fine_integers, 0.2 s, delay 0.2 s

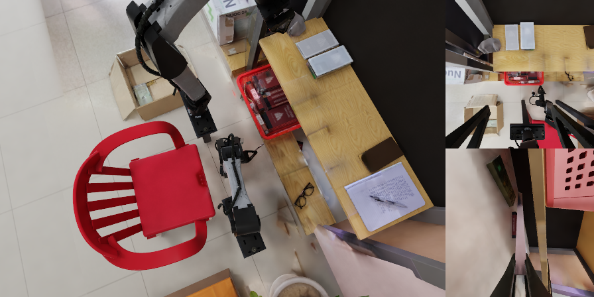R 217 30 113, 97 2 -25, 25 -20 95, 12. L 279 277 766, 47 -1 -88, 0 -100 1, 93. Camera -26 -98 1232, 8 19 -98, 93 -37 0
21669,2970,11328,15500,12916,12240,1220,27930,27691,76580,30357,114,7659,9320

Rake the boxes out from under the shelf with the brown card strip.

24267,5374,10483,16487,12224,12348,0,27924,27685,76590,30353,112,7663,9320
